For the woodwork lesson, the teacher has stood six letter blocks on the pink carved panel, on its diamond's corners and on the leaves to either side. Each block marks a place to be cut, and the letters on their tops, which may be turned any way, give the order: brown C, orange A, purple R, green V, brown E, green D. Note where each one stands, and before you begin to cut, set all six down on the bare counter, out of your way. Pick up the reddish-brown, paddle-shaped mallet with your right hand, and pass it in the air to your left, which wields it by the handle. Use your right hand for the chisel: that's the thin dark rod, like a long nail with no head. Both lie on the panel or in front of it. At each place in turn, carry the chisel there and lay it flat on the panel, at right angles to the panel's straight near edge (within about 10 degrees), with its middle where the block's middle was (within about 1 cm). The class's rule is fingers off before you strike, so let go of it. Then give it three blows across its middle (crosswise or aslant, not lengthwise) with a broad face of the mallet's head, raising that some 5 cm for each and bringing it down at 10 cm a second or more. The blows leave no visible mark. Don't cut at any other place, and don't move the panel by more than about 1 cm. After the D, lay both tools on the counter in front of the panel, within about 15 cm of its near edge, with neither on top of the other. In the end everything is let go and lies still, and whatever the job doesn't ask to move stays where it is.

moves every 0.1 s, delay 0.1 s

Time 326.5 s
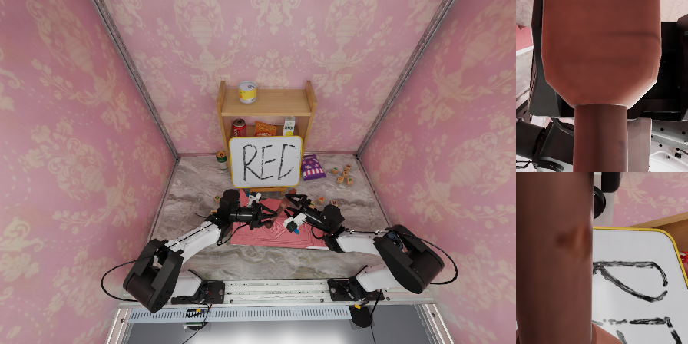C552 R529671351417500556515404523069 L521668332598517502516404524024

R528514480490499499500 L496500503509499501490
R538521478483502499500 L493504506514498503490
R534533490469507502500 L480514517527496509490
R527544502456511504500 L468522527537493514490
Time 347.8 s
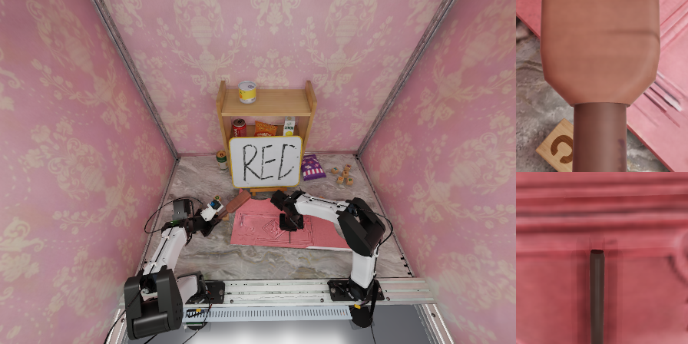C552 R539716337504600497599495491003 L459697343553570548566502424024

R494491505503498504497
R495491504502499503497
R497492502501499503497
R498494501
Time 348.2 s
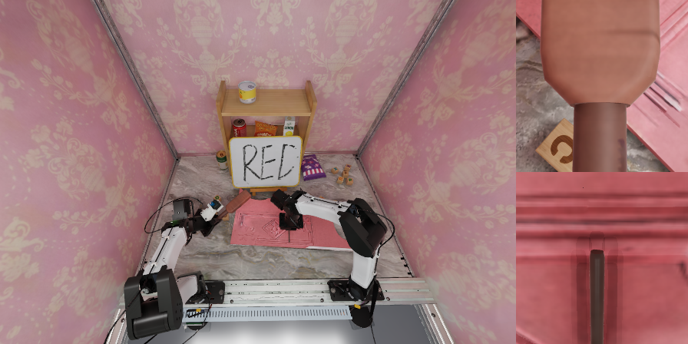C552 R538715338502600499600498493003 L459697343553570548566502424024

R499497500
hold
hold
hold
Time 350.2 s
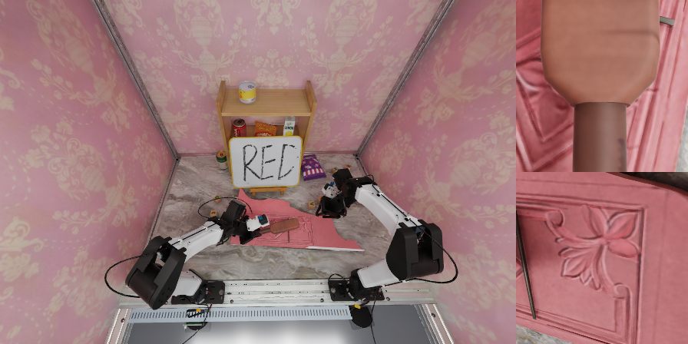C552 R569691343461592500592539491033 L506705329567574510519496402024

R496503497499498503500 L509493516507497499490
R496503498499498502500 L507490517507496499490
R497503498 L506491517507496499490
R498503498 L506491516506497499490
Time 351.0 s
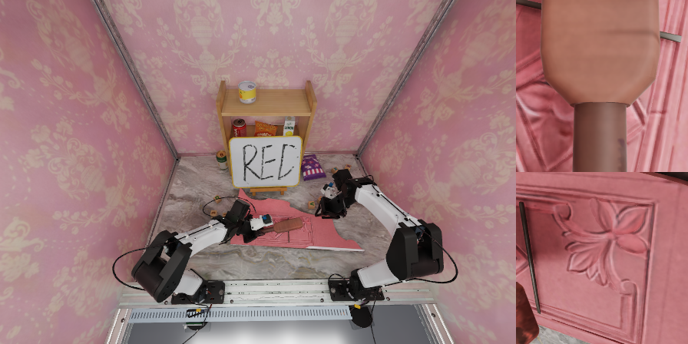C552 R568691342458591499591541493033 L509705332567573513519500402024

L501499504
hold
hold
hold
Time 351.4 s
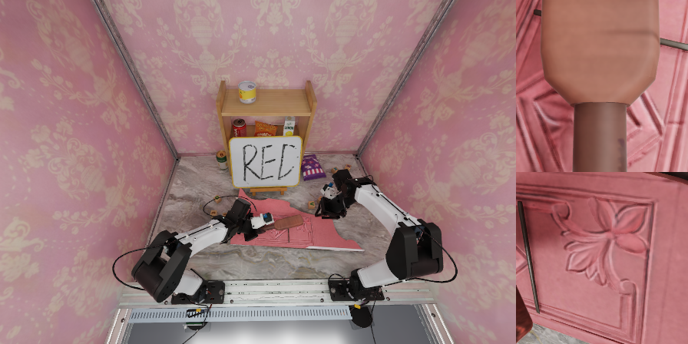C552 R568691342459591499591541493033 L510704333567573515520502402024

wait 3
L491510496498500506490
L482518493497500512490
L471526489495499518490
L463530486494498523490
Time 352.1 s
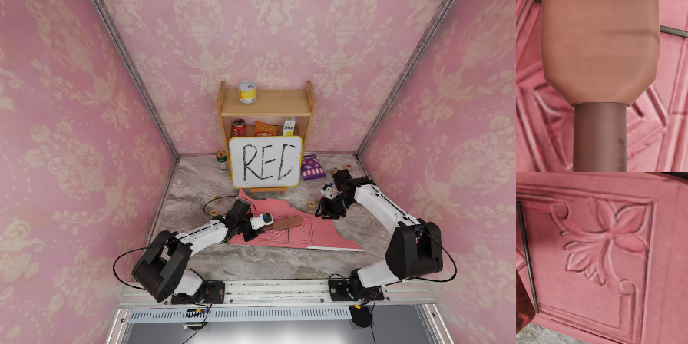C552 R568691342459591498591541493033 L508706333563576515521502402024

L457531483493497526490
L452531481493497528490
L492502494498501503490
L530475506503505479490
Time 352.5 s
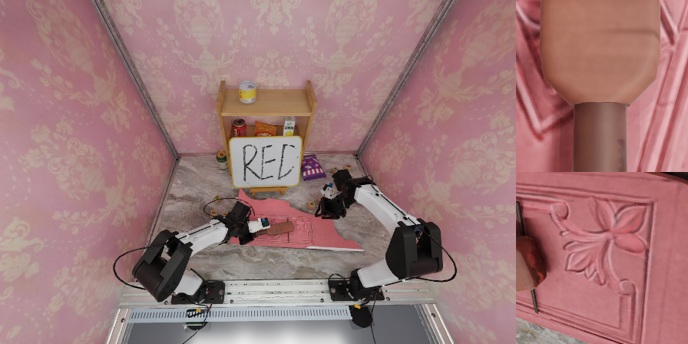C552 R568691342459591498591541493033 L501712330550585514522503403024

L536469507503505475490
L538466508504505474490
L512489500500503491490
L489510492497500506490
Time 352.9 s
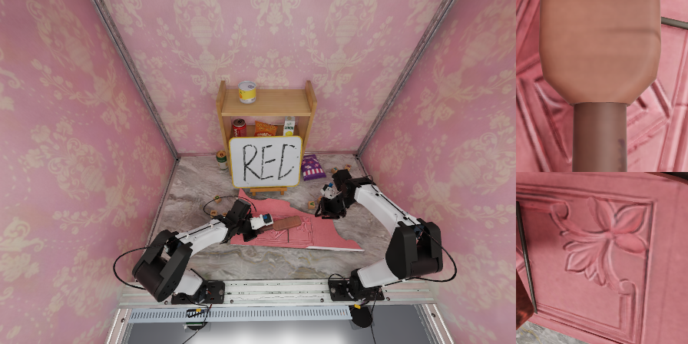C552 R568691342459591498591541493033 L509705334565574516520504402024

L473523487494499517490
L464530484493498523490
L456532481492497526490
L452531480492497528490
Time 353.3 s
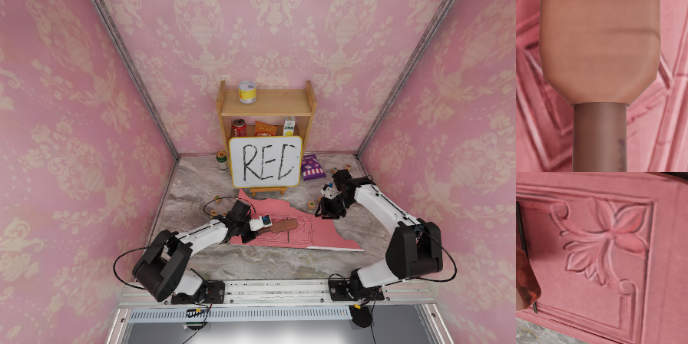C552 R568691342459591498591541493033 L502710331553583514522503403024

L492502494498501503490
L532474507503505478490
L538468509504505474490
L539465509504505473490
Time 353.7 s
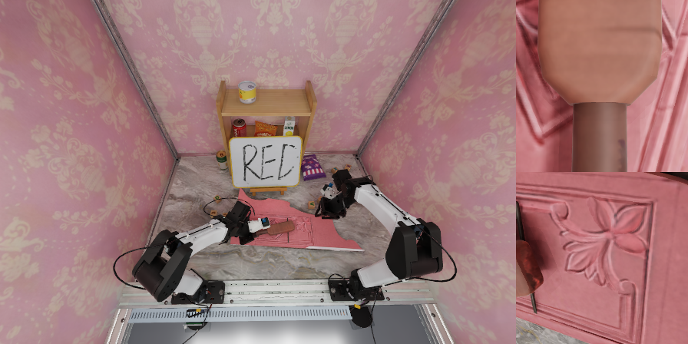C552 R568691342459591498591541493033 L505708332558580515521503402024

L512489500500503491490
L489510492497501506490
L473524486494499516490
L464530483493498522490
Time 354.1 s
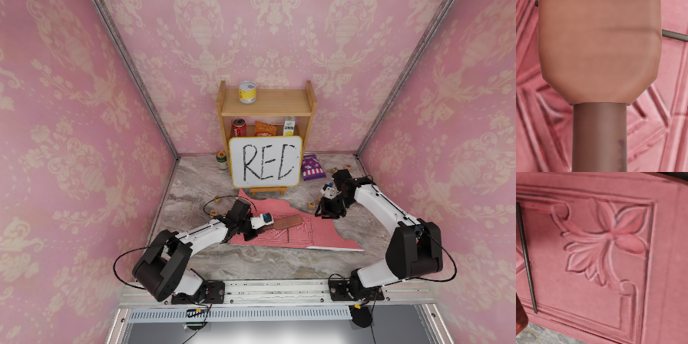C552 R568691342459591498591541493033 L507706333562577516521503402024

L456532481492497527490
L451532479492497529490
L491503493498501504490
L533474507504505477490
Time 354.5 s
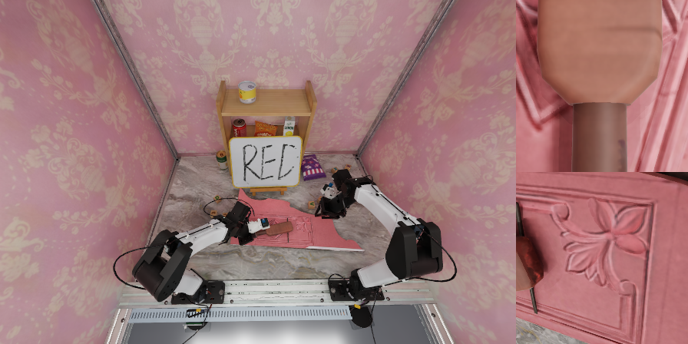C552 R568691342459591499591541493033 L500712330548587514523503403024

L539467509504505473490
L540465509504506472490
L514476499500504483490
L493486490496504492490
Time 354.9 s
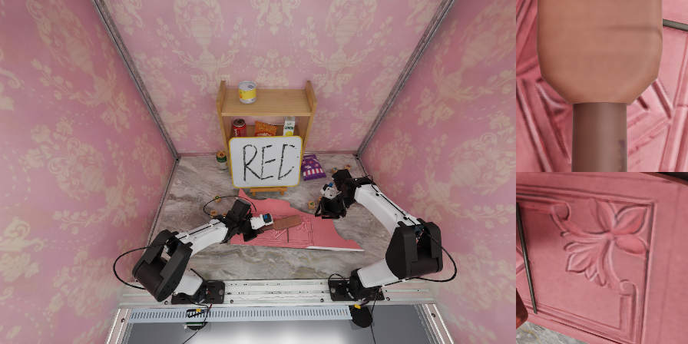C552 R568691342459591499591541493033 L509704334566573516520504402024

R496505503500504495500 L465487488495501497490
R492510505501508490500 L444484486496499499490
R474519503501510482500 L430487485497497499490
R460526500501511476500 L426494482497498499490
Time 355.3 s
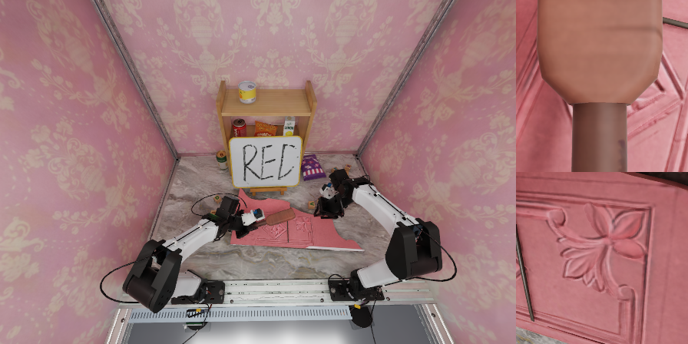C552 R566692343464593500593536491033 L498699336567571521526503404024

R447533495500509473500 L426502480496498500490
R444534496501508472500 L428505480495498499490
R450533501504506478500 L438504484495496498490
R457534503505505483500 L450499491496494497490
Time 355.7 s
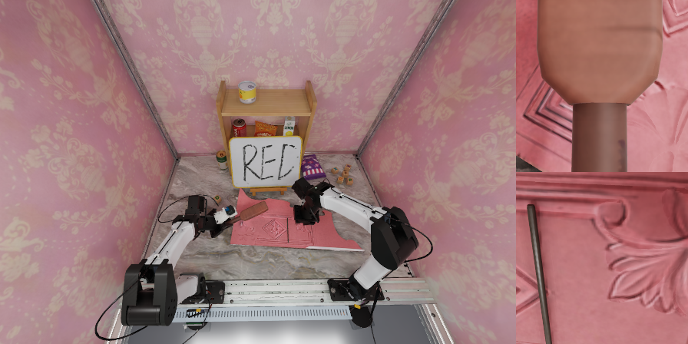C552 R543704338491600498599509495033 L466698338560573533543505410024

R477533504504504490500 L476495493497499496490
R490531505503503494500 L497494490498503494490
R501522503502503497500 L509495487498506493490
R505517500501503497500 L511496486496505493490
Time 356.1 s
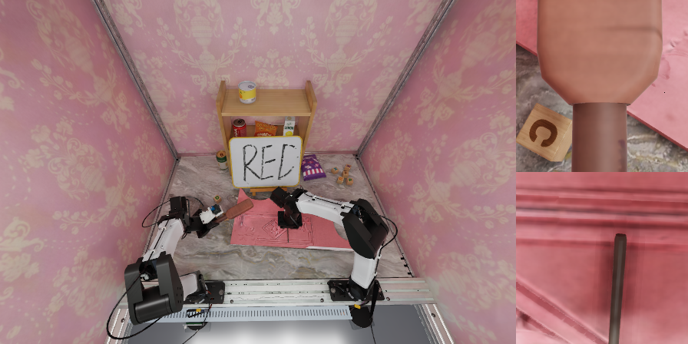C552 R535713339497600499600503495033 L458698339557574536547507412024

R509514497499503496500 L510496487496504493490
R510513495499502496500 L510496487496503493490
R510510495499502496500 L508496489496502494490
R509508495499502496500 L506497492497501495490
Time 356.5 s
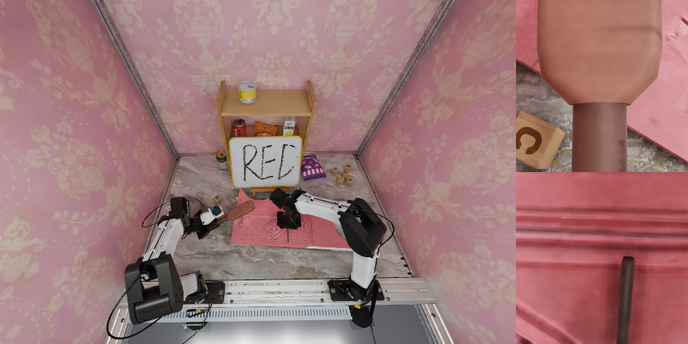C552 R535715339498600500600502495033 L460698337561572533544504410024

R508507496499502497500 L504498495498501497490
R508507496499502497500 L501499498
R508507496499502497500 L500499499
R507506496499501497500
